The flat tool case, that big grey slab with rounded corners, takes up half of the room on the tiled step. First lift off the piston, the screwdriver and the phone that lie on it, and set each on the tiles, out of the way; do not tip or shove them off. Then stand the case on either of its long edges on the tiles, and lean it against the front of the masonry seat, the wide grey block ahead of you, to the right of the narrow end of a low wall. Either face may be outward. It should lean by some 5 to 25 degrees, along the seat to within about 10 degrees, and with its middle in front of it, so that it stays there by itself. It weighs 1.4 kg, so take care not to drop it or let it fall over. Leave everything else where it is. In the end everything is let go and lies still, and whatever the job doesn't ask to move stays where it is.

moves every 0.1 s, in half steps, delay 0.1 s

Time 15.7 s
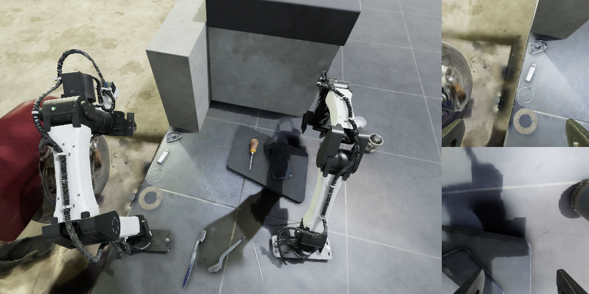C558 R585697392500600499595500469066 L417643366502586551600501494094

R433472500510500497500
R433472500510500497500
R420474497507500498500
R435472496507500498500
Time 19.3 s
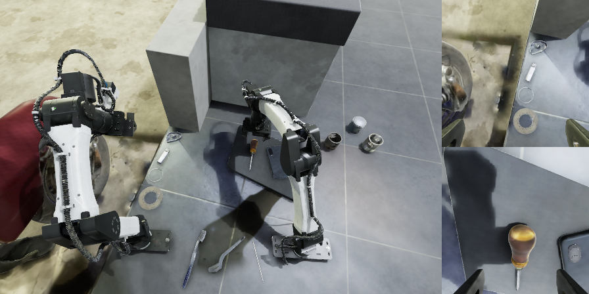C558 R530702391500600499598500482066 L417643366502586551600501494094

hold
R501524496500506500500
R500548490500516500500
R500566490500514500500
R498562503506510502500
R492542517510504503500
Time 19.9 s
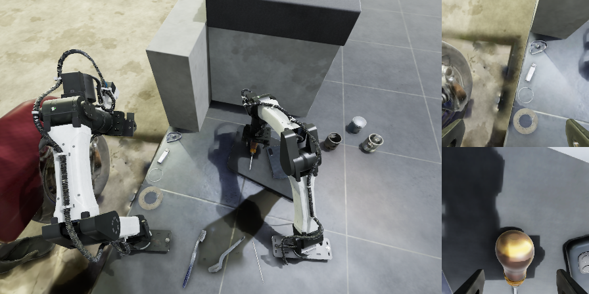C558 R531713387502600495597497477066 L417643366502586551600501494094

R491532518510502503500
R492516517509500502460
R494508511506500502460
R501504506503500500469
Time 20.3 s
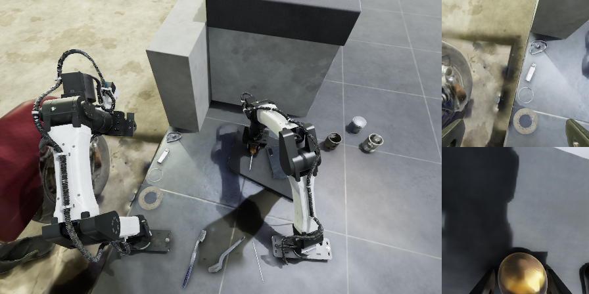C558 R530716389499600499597500476032 L417643366502586551600501494094

R503504502501500498483
R503504502501500498484
R503504502501500498484
R503468502
R504432501501504498490
R524394491
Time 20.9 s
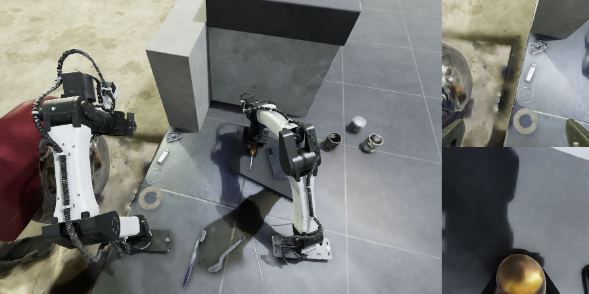C558 R530716389500600498597500476032 L417643366502586550600501494094

R543362482503508500490
R568376466503508500490
R587392458504508501490
R596416455506506499490
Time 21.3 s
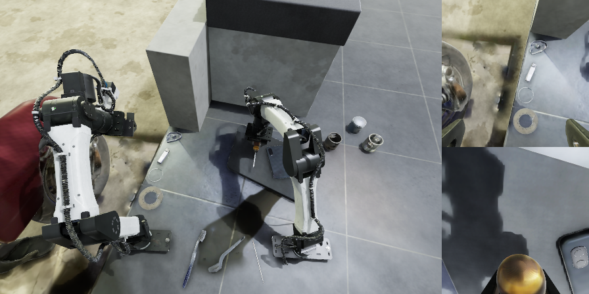C558 R536705387499600499596500471032 L417643366502586550600501494094

R572444457
R567460458
R570464460503494500490
R582460457507496500490
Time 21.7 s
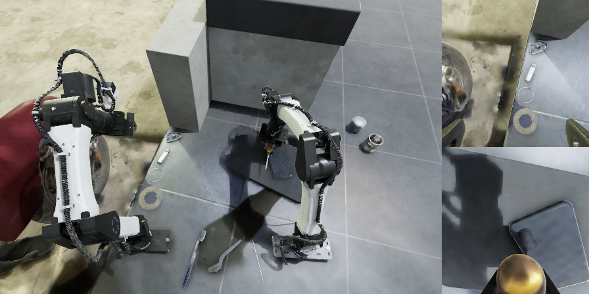C558 R547704379500600494595498468032 L417643366502586550600501494094

R568452479512498501490
R566452482514496501490
R566458479514494501490
R578464466511494498490
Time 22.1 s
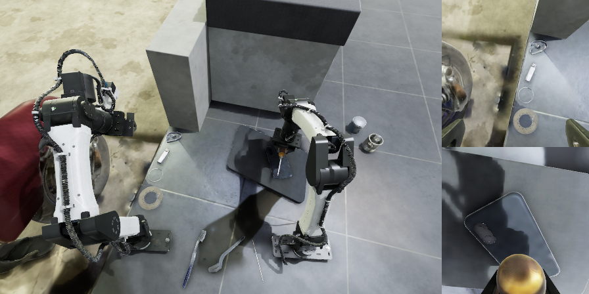C558 R558703374499600494594499465032 L417643366502586550600501494094

R565462476511496498490
R567460480513496500490
R570462477514494498490
R580464467511494498490
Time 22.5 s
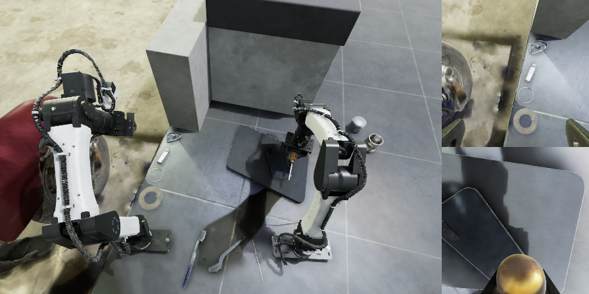C558 R569703369499600495593499463032 L417643366502586550600501494094

R566464475511496498490
R564464478512494497490
R566466475512492497490
R578468466510494497490
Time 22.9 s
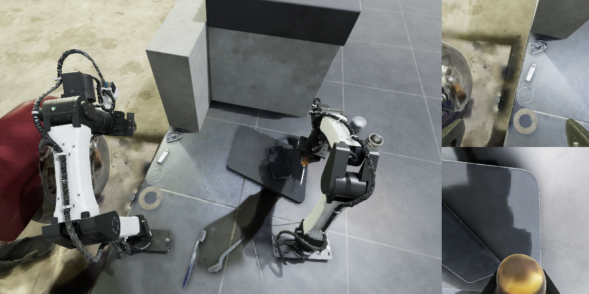C558 R580703364498600495592500461032 L417643366502586550600501494094

R566466475511494496490
R565468474511494496490
R566472472511492496490
R578474466511494496490
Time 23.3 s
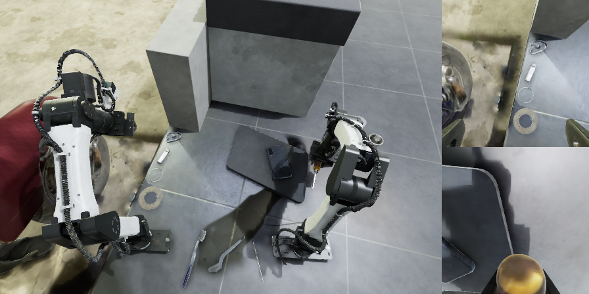C558 R590703359497600495591501459032 L417643366502586550600501494094

R568472473509494494490
R556492479509492494490
R548512483509492494490
R549528482509494494490
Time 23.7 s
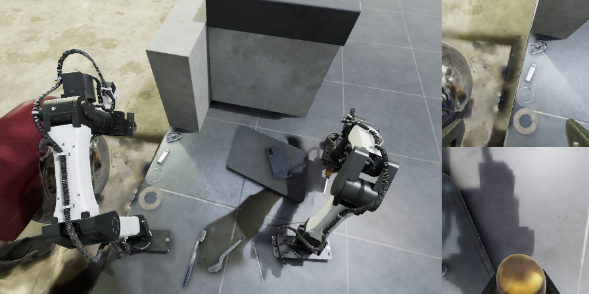C558 R600706355497600496591501458032 L417643366502586550600501494094

R544516488509496494490
R533518500509494494490
R518522509508492493490
R511528506504494495490
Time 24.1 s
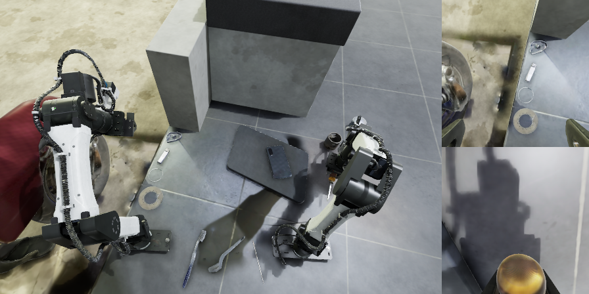C558 R604712352498600499590501457032 L417643366502586550600501494094

R511526506502496497490
R512518507505496496490
R512508507506496495490
R512504504504496495490
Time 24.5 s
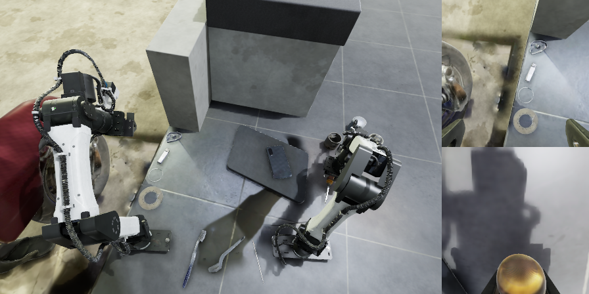C558 R604717352498600498590501457032 L417643366502586550600501494094

R511502506504496495490
R512506504502496497490
R509508502
R509506502
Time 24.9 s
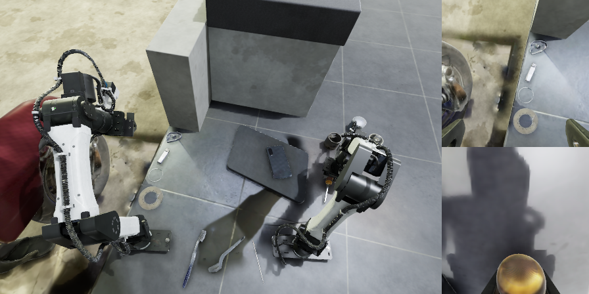C558 R604720352498600499590501457032 L417643366502586550600501494094

R509498502
R510492503
R510490503
R509490502
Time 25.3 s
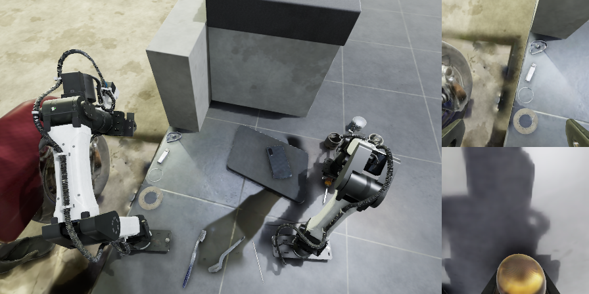C558 R604721353498600499590501457032 L417643366502586550600501494094

R507490500
R507490500
R507490500
R507490500
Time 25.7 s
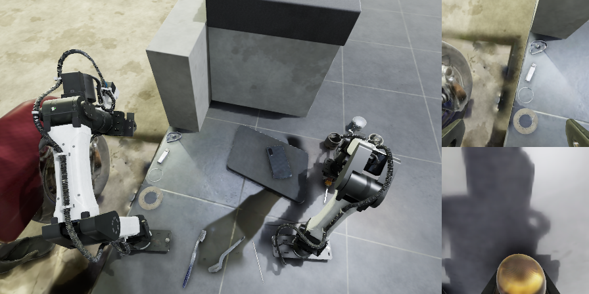C558 R605721352498600499591501458032 L417643366502586550600501494094

R506490502
R504490501
R503490502
R503492502
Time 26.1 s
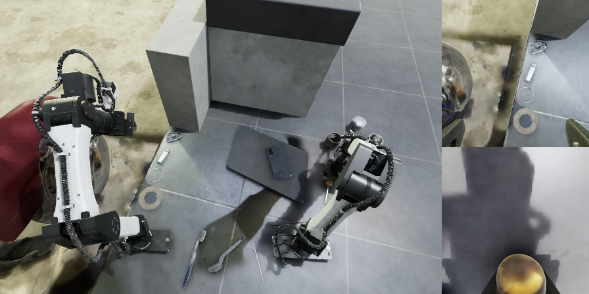C558 R605721352499600499591501458032 L417643366502586550600501494094

R503492502
R503492502
R502492504
R502492504
R500492503
R500496500
R500498500
hold
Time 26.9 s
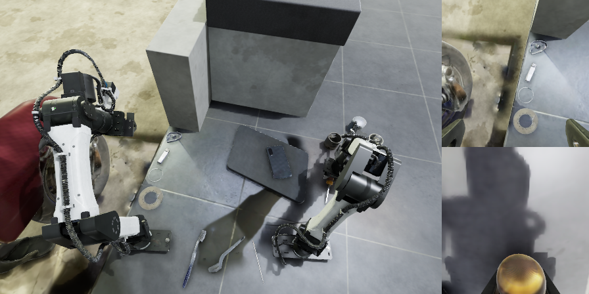C558 R606720353500600500591500458032 L417643366502586550600501494094

hold
hold
R500502500500500500526
R500502500500500500526
R500502500500500500519
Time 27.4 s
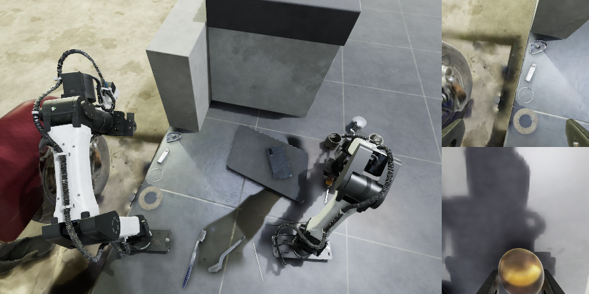C558 R606720353499600500591500458056 L417643366502586550600501494094

hold
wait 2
R500474500500496500500
R500446500500490500500
R497406500500484500500
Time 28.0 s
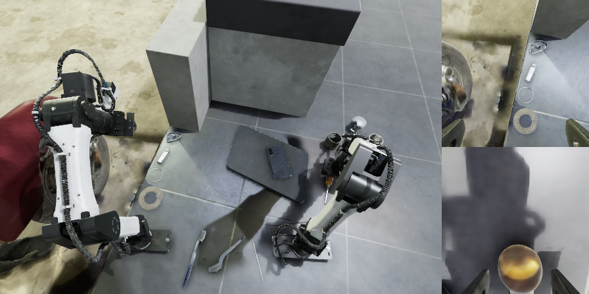C558 R606717353500600500591500459057 L417643366502586550600501494094

R494380498500478500500
R463382500496474502537
R433396500492472504537
R409438502487474508519
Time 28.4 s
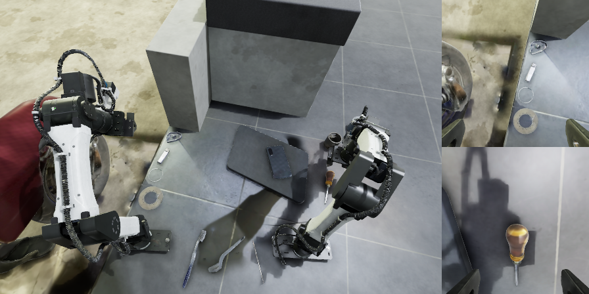C558 R606697357503600505595499468093 L417643366502586550600501494094

R395470506487476508500
R405490506488482506500
R410494513492486504500
R413492520496490502500
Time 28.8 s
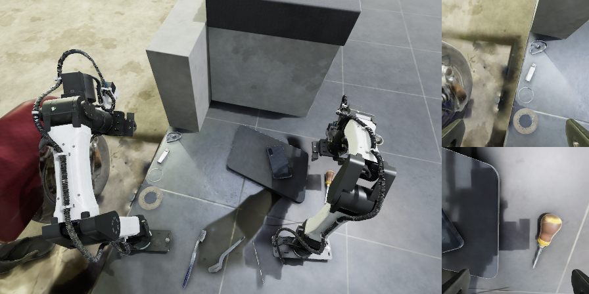C558 R590693359500600500599500483093 L417643366502586550600501494094

R416492525499492502500
R415494526499492502500
R417496528499492502500
R417498528496492502500
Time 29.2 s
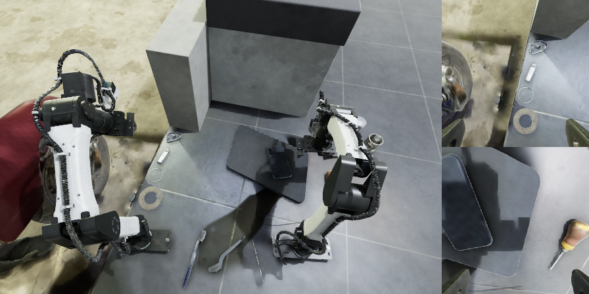C558 R577691364500600502600500493093 L417643366502586550600501494094

R415510526496492502500
R415524526492492501500
R418534523490492503500
R432550524492492501500
